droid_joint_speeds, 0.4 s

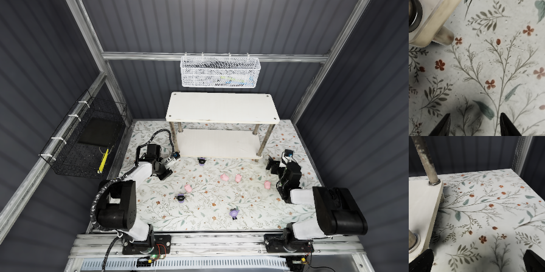R joints -2 85 16 50 6 2, 371 -340 96, 94 -15 -31, -16 -99 0, 94. L joints -3 89 48 -24 12 49, 339 254 44, 39 -23 -89, -77 -61 -18, 51. Camera -118 70 885, 64 -1 -77, -1 -100 1

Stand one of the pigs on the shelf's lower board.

[0.00, 0.00, 0.00, 0.00, 0.00, 0.00, 0.00, -0.03, 0.17, 0.23, -0.46, 0.27, 0.61, 0.47]
